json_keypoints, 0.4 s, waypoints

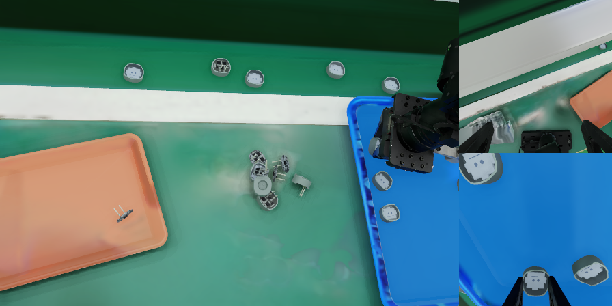R 395 -329 29, 16 4 -99, -98 -13 -16, 28. L 189 353 302, 47 -1 -88, 0 -100 1, 94. Camera 0 1 705, 40 -15 -90, 25 -93 26
{"right": {"points": [376.1, -333.5, 147.6, 418.4, -326.2, 33.0, 371.5, -332.4, 25.3]}, "left": {"points": [132.8, 354.2, 408.0, 189.0, 296.2, 302.4, 189.3, 410.6, 301.8]}}

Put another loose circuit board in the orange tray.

{"right": {"points": [376.2, -333.7, 149.9, 424.0, -325.6, 36.3, 366.0, -333.3, 26.8]}, "left": {"points": [132.7, 354.1, 408.1, 189.0, 296.0, 302.5, 189.3, 410.6, 301.9]}}
